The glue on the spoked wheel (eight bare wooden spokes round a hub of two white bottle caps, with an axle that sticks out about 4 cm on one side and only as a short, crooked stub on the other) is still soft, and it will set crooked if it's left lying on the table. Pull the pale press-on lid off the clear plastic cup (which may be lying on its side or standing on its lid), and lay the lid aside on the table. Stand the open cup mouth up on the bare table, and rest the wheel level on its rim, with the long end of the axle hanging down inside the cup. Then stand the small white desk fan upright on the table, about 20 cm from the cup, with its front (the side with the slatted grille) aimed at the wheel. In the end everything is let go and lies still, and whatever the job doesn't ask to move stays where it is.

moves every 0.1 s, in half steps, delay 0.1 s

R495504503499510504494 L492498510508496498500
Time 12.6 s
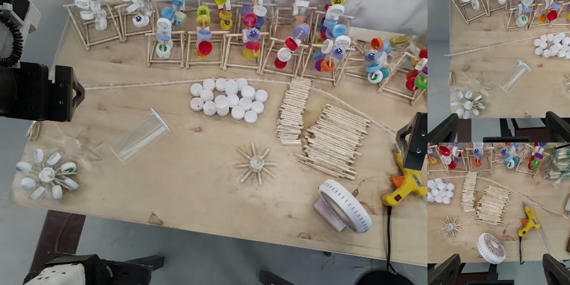C573 R580607279510588546598498482094 L445604300513590542598494482094

R487510507498520511494 L484494522516490498500
R463522519496530517500 L461500525524476499500
R441536530491534523500 L437498522533462501500
R409552543487536525500 L420514502534450505500
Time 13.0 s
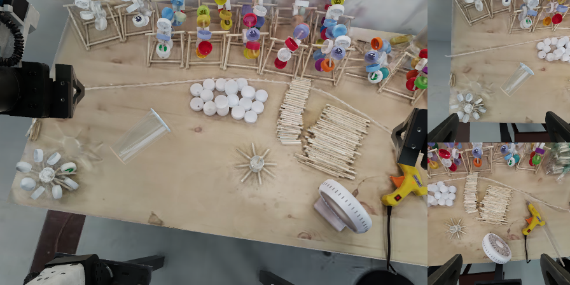C573 R574609280507590543597504475089 L441608302511588546599494489094

R390560549485536526500 L417524486534446507500
R374564551485538524500 L432532479526454508500
R370560552489538523500 L445530482520460508500
R368560552490540521500 L466512493518474506500
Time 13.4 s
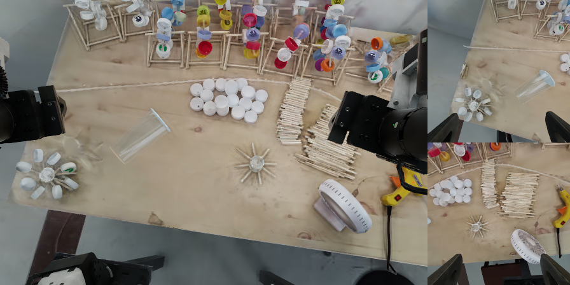C573 R553619287500594534593512465089 L430617297496584553599497511094

R366560553492540518500 L477504497513484503500
R362560552493540516500 L484490502513490503500
R360558550495538515500 L488484503511492502500
R358552551500538516500 L493484504509494502500
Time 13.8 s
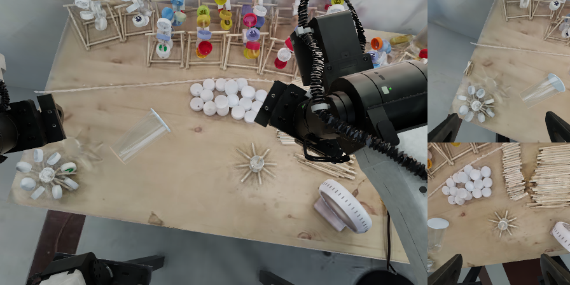C573 R529631292497597526587515453089 L428619297493583555599498516094

R356546553504536520500 L492484502509494502500
R355544555507536521500 L492484502509496502500
R352548554507534521500 L492484502509496502500
R352552552507534521500 L494486501509496502500
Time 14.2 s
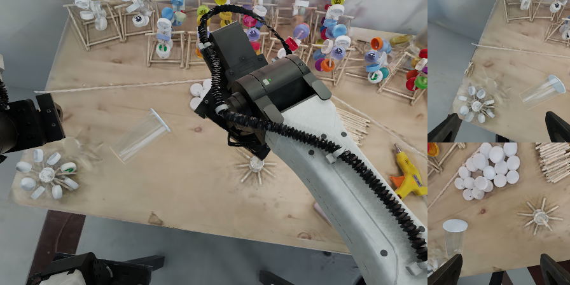C573 R506641298492597524579521443089 L428618297492583556599498517094

R351558548505532523500 L496492501504496501500
R358562542503528522500 L498496500
R361566540503526522500
R380562531502520518500
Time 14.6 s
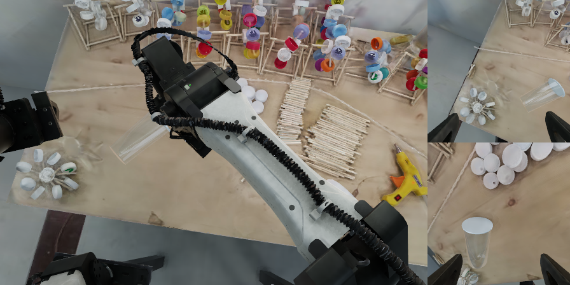C573 R483653303487596525570527434089 L427617297491581558598498519094

R396558521500516516500
R427540514500510510500
R449526510500506508500
R468510505499504506500
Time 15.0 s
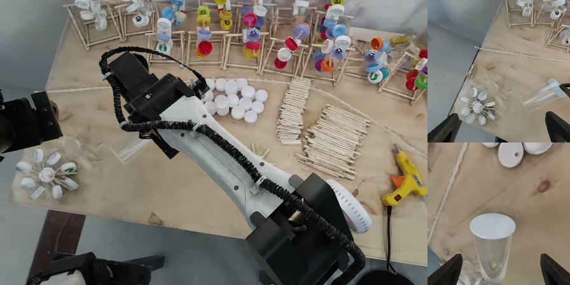C573 R472662305484595526565530430089 L427617297490581558598498519094

R476502503
R480500502
R482504500
R483506498
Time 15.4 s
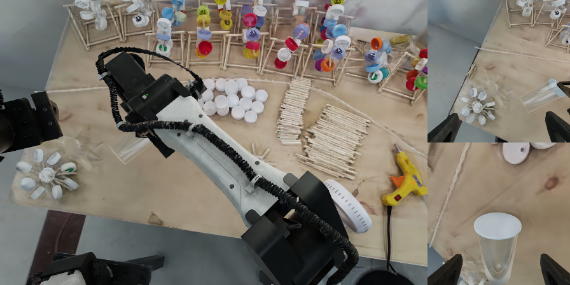C573 R471662306483595527564531430089 L427617297490581558598498519094

R485508497
R487506497
R491504496
R496500499
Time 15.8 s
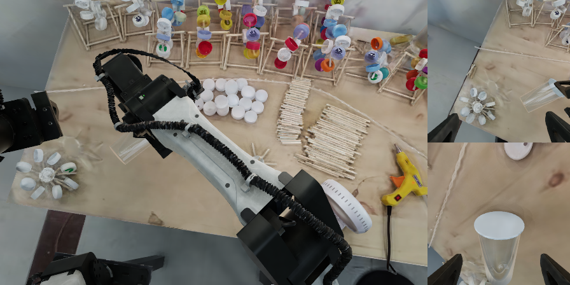C573 R469663305483595526564531430089 L427617297491581558598498519094

hold
hold
hold
hold
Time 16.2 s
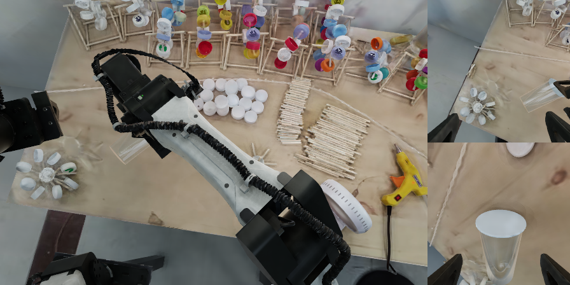C573 R469662306482595526564531430089 L427617297491581557598498519094

hold
R495506503502500502500
R487510507503502503500
R480528511
R474544512
R474554510
R477556507500500502500
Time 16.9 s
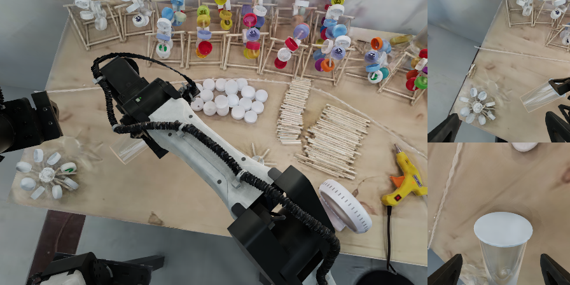C573 R466669307482595526563531429089 L427617297491581557598498519094

R485538507500500502500
R493528504
R498518500
R500512500
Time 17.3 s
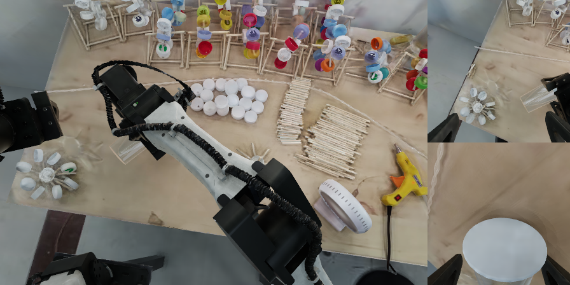C573 R464673308481595526563532429089 L427617297491581557598498519094

R502512498
R503512495
R505514495
R505514495
R505514495
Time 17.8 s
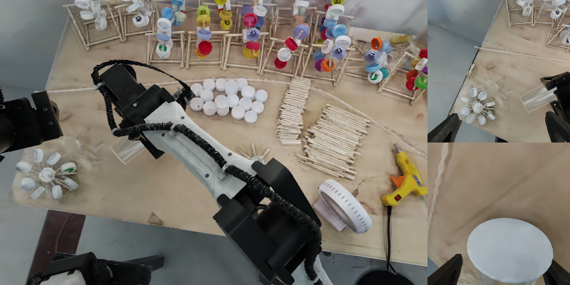C573 R464673308481594527563533430089 L427617297491581557598498519094

R505512495
R503506495
R503504497
hold
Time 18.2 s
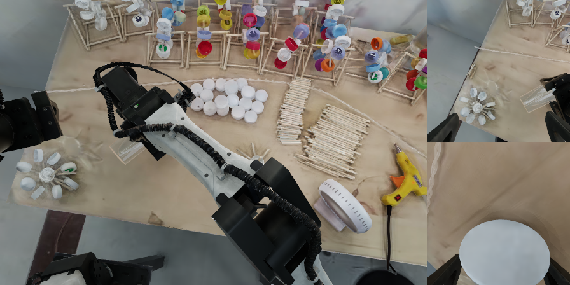C573 R464675308481595526563532429089 L427617297491581558598498519094

hold
hold
hold
R500498500500500498461
R500498500500500498461
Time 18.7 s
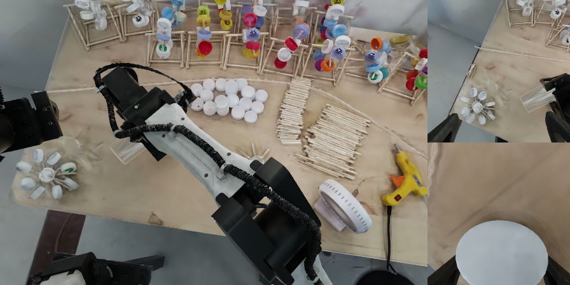C573 R464675307481595526563532429071 L427617297491581557598498519094

R500498500500500498479
R500498500500500498489
R500498500500500498489
R500498500500500498489
hold
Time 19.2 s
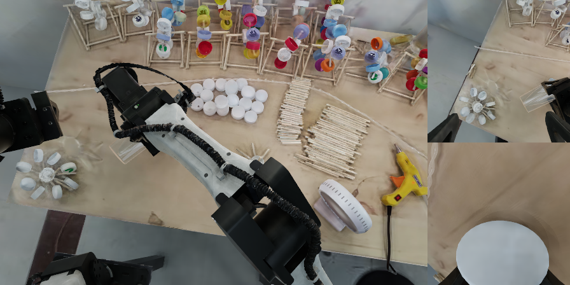C573 R464675308481595526563532429062 L427617297491581557598498519094

hold
R505496495498500498490
R508494492497500497490
R497472503504492501490
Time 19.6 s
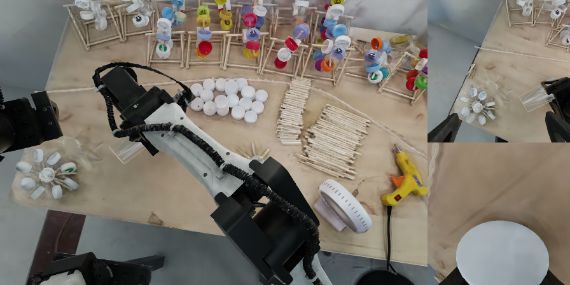C573 R464675308481595526563531429062 L427617297491581557598498519094

R485450516512484508490
R472406541533468519490 L498500500
R463368562550454530490 L496500501502498500500
R467332573572440539490 L491490506507484496500
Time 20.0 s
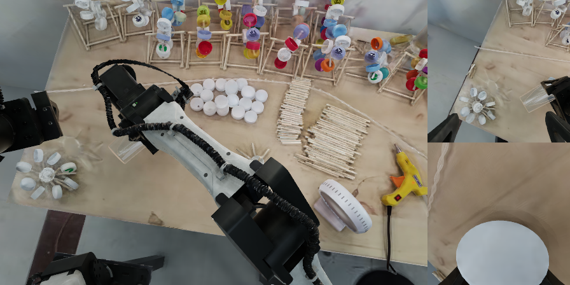C573 R462673309478593528569535437062 L427617297491581557598498519094

R477298579590434545490 L486482509515472495500
R490298574602430545490 L485464514527450486500
R491308568612428540490 L486446520540436477500
R485336544616426533490 L505436523547428463500
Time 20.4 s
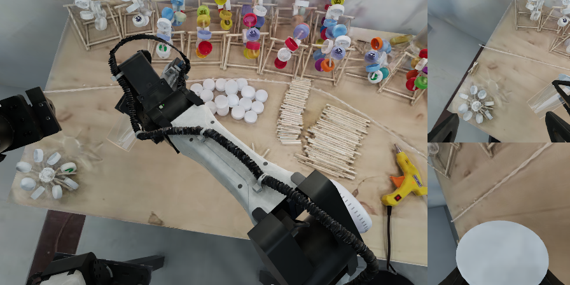C573 R461655317453576546575561475062 L425616298485580558593492536094

R481354525619426528490 L519428522553424451500
R477366505623426526490 L546452520539430438500
R478364495627428525490 L563480516522436427500
R481366478633430525490 L579524507491444424500
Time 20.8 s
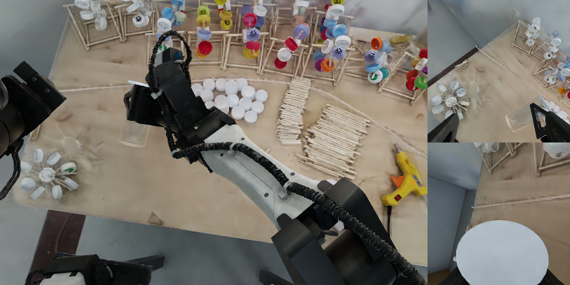C573 R460652317433554550571565526062 L431608301485573567573462557094

R484368465637430524490 L594564497462454424500
R487378443639432524490 L604592479437462428500
R490388430641434524490 L612604458423466431500
R500420418630440520490 L607594445417468441500
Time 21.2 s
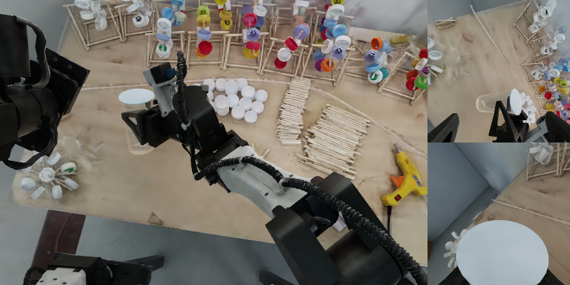C573 R457648309414528544552545573062 L444619303499588547546459579094

R509456412617446517490 L600584436412470448500
R517486420591458512490 L583566440421474460500
R521496430572468510490 L569552443430478471500
R520482452554478510490 L551534452449486481500
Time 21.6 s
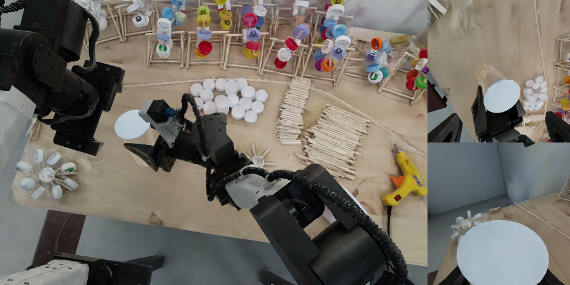C573 R456652296405514529532516593062 L456632299513598514529483594094

R518470471541486511490 L536522461464490486500
R515468484531492509490 L521512467475494491500
R514468491525494511490 L515506468480496492500
R515468495523496509490 L512506471482498494500
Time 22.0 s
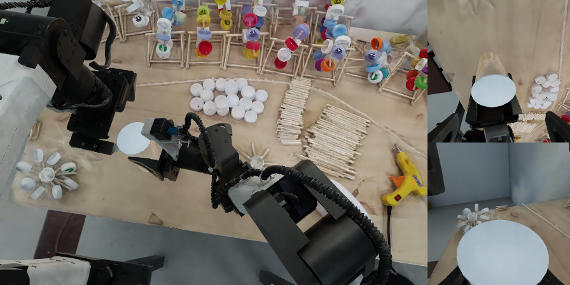C573 R457652293404511526527509596062 L459635297517598506526490596094

R515468495521496510490 L512506471483500496500
R515468495520498508490 L510506471485500495500
R515468495520498508490 L510506473485500495500
R512468497518498508490 L507506476487500497500
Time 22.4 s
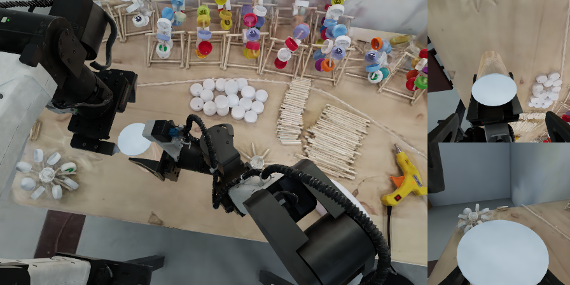C573 R457652293404510525526507596062 L460635296517598504525492596094

R506466499516498509490 L504506483489500498500
R502468500512498508490 L504504489494500499500
R500476498508498506490 L501504494
R500482498
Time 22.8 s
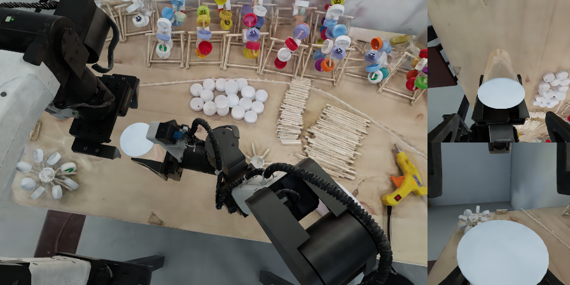C573 R458649293403506525525501597062 L461635294519598499525496597094

R500488500
R500492502
R500494502
R500494502
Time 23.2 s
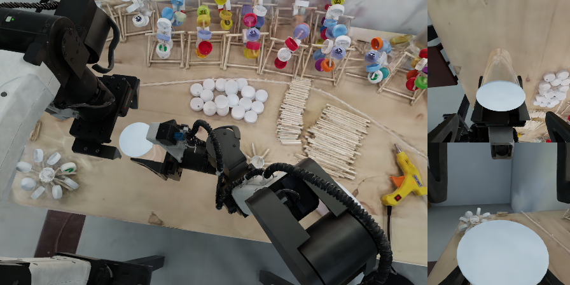C573 R458648292403504524524500597062 L461635294519598499525496597094

R500494502
R500496502
hold
hold
hold
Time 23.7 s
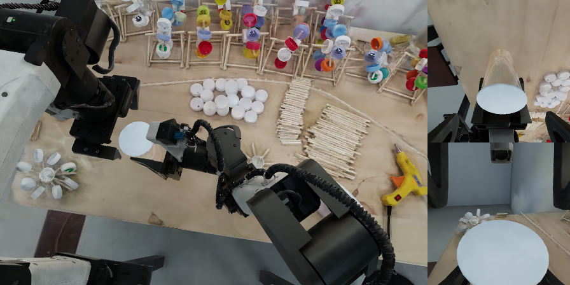C573 R458648292403504524524500597062 L461636293519598498525497597094

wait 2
R500508500
R500512500
R500518500
R500524500
R500530500
R500538500
R500544500
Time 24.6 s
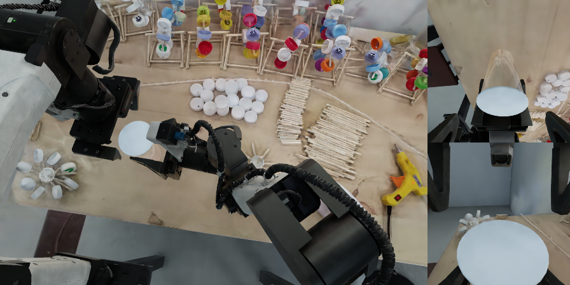C573 R458647293403502524524499597062 L461636293519598498525497597094

R500550500495502495490
R500550500495502497490
R500548500
R500552500
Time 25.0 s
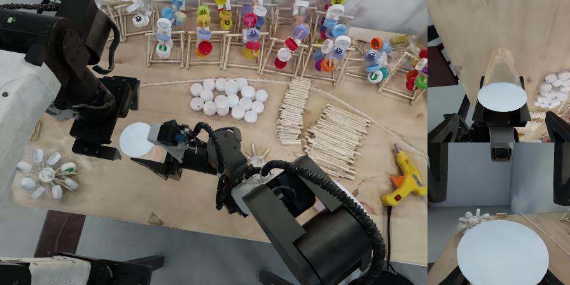C573 R458650292403502524524499597062 L461636293519598498525497597094

R500550500
R500546500
R500540500
R500536500
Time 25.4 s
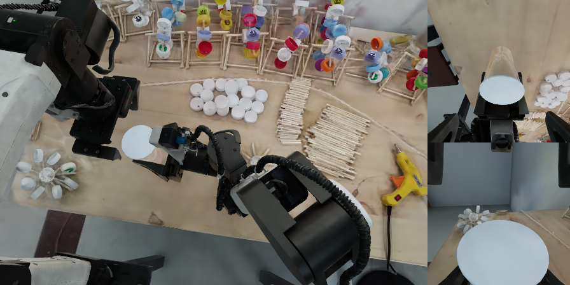C573 R458652292403502524524499597062 L461636293519598498525497597094

R500534500495502495490
R500536500495502495490
R500536500495502495490
R500536500495502495490
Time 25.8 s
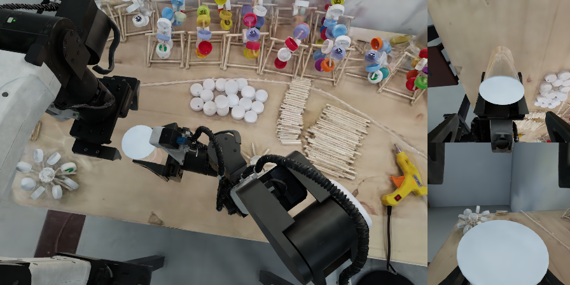C573 R458652292403502524524498597062 L461636293519598498525497597094

R500534500495502495490
R500500500500500500490
R500500500500500500490
hold
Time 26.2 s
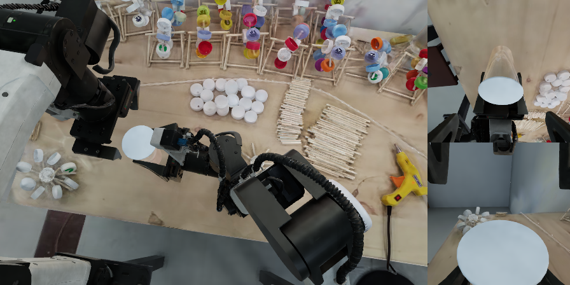C573 R459652292403500525524497597062 L461636294519598499525497597094

hold
L504506509504498499500
L510512516508498498500
L517530519510496498500
L522542516510498498500
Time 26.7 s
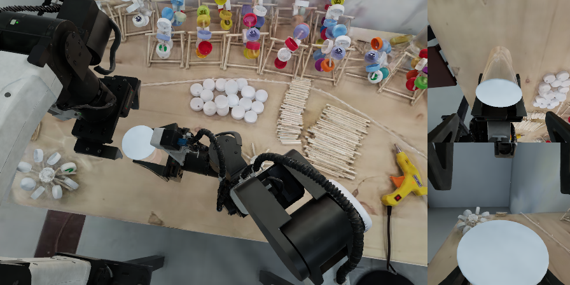C573 R459652292403500525524497597062 L462638295519598500525495597094

L522550505506498499500
L518548498502500500500
L511532495
L507520494502500500500
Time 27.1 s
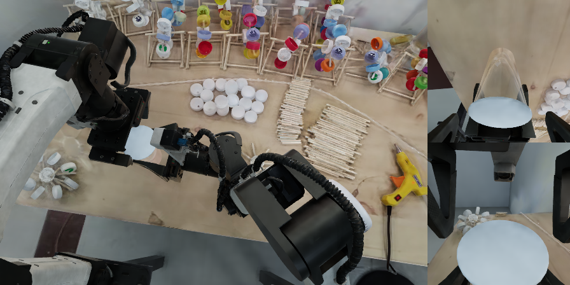C573 R459652292403500525524497597062 L464647293518598498525498597094

L506506499
L505498503
L505494503
L504494501
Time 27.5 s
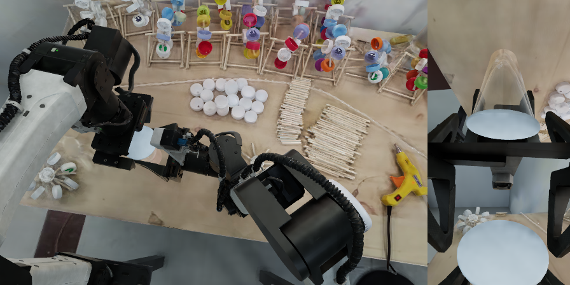C573 R459652292403500525524497597062 L464649293518598498525498597094

L504494499
L504494499
L502494500
L502496500
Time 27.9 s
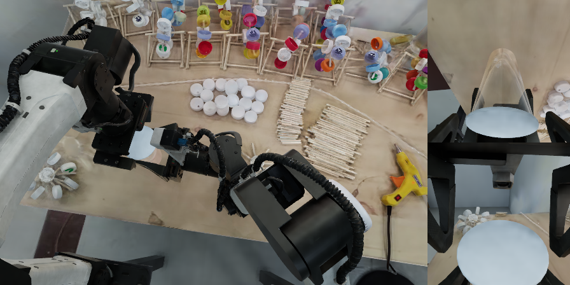C573 R459652292403500525524497597062 L464649293519598499525496597094

hold
hold
hold
hold
L500500500500500500460
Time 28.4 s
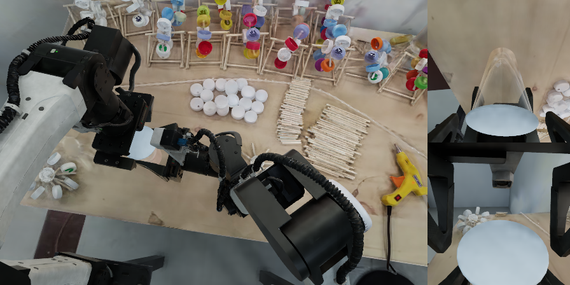C573 R459652292403500525524497597062 L465649293519598499525496597094

L500500500500500500460
L500500500500500500475
L500500502500500500482
L500500502500500500482
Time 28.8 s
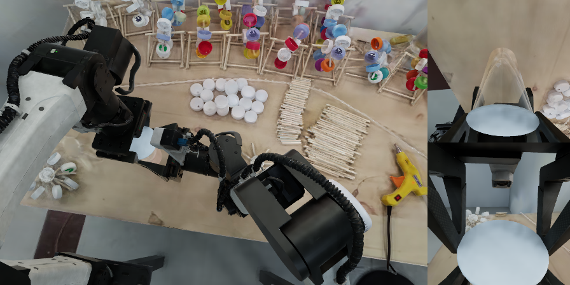C573 R459652292403500525525497597062 L465649292519598499525497597069

L500500500500500500482
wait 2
R506546490485500489490 L505488505503500497490
R511590483471500480490 L508476508509500494490
R523646464452500468490 L514460515514500489490
R537700446435500455490 L519446520519500485490
R546730432423500448490 L521436522523500483490
R556758420413500442490 L524428523524500480490
R557764415410500438490 L526426525526500480490
R558762413410500438490 L527422527528500479490
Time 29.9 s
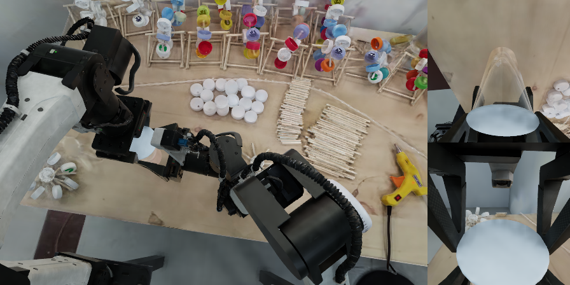C573 R459652292403499525525497597062 L465648292519598499525496597069

R558760413410500438490 L527420527528500479490
R559760415410500438490 L527420527528502479490
R559760415410500436490 L527424527526502480490
R559760415410498436490 L524450525519502483490
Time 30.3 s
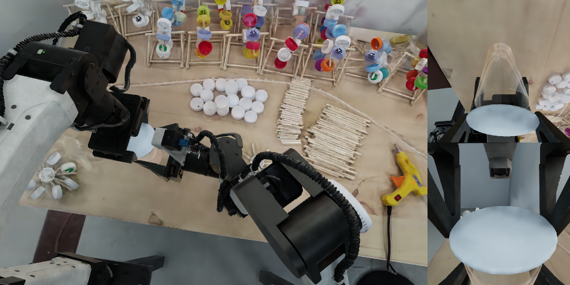C573 R459652292403499525525497597062 L466640294524597509524486596069

R559760415410498436490 L516482515508502490490
R558760413410498436490 L513492511503502493490
R544720433425498447490 L502492508499500496490
R532680450439498456490 L493490504494500501490
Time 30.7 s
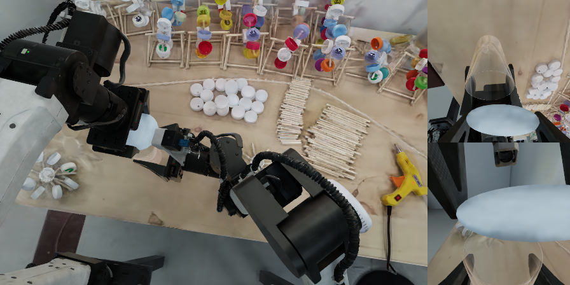C573 R459652292403499525525497597062 L468638295526596511524483596069

R518608471463500472490 L477492497485500507490
R503544493485500487490 L466496485474500514490
R500520498492500494490 L460506478471500517490
R498494502500500498490 L459510474471502517490
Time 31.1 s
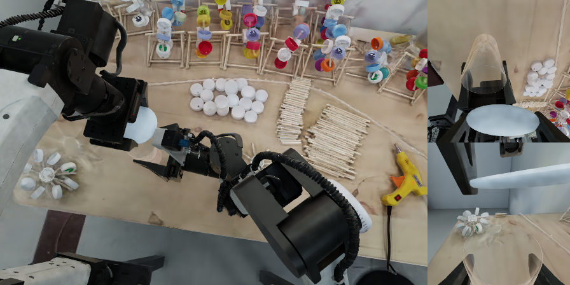C573 R459652292403499525525497597062 L467635297526596510524484596069

L468510475477502515490
L471510480483502514490
L476512483486502511490
L477512487488502511490
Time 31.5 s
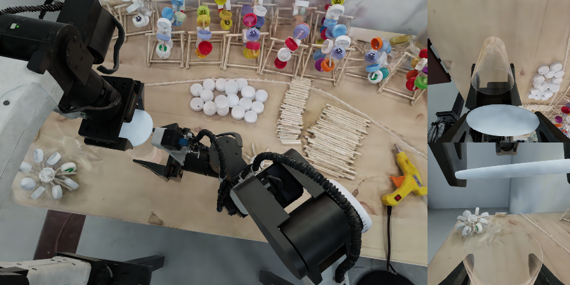C573 R459652293403499525525498597062 L465635295524597503524491597069

L477512489488502511490
L479512488490502510490
L481510490492502508490
L488504492495500505490
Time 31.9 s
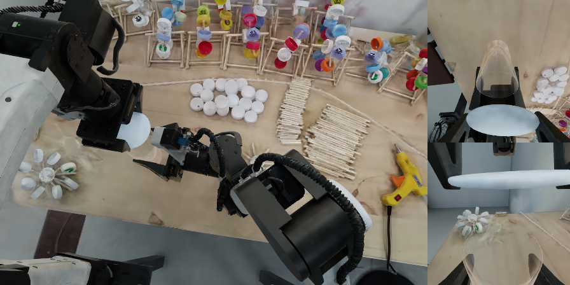C573 R459652293403500525525498597062 L464636294522598501525494597069

L493502495
L498502498
hold
hold
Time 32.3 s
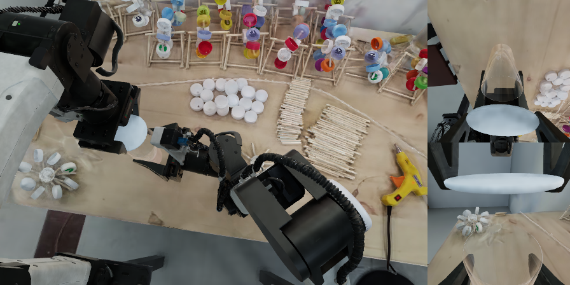C573 R459652293403500525525498597062 L462637293520598499525496597069

hold
hold
R500500500502500500529 L501496514508500498490
R500500500502498500529 L500494529514500497490
R507496496504498499520 L490486564530494495490
